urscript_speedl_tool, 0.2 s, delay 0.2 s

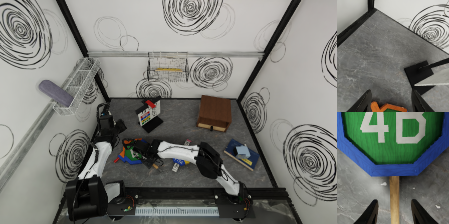R -106 850 324, -19 97 17, 62 -2 78, 47. L -299 720 495, -8 59 80, 87 -34 34, 59. Camera 894, 1 77 64, 100 -1 0

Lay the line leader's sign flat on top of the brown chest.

speedl(in_tool([-0.004, -0.002, 0.020, 0.00, 0.00, 0.00]), a=5) # right
rq_move(131) # right
speedl(in_tool([0.000, 0.000, 0.000, 0.00, 0.00, 0.00]), a=5) # left
rq_move(93) # left
